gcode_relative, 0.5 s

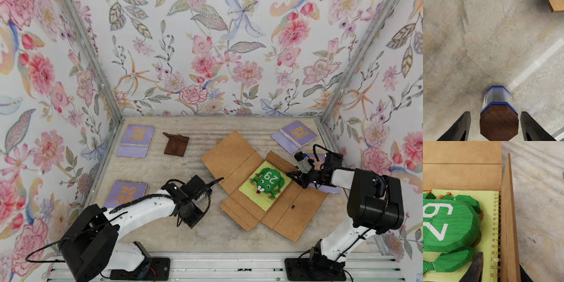R 371 -293 50, 53 61 -59, 74 -67 -2, 26. L 177 132 48, 15 -15 -98, -71 -71 0, 55. Camera -136 65 878, 64 -1 -77, 0 -100 1

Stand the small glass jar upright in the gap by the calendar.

T2 G91 G1 X0.4 Y-0.1 Z-9.3 A-0.1 B-0.1 C-0.4 S55.8
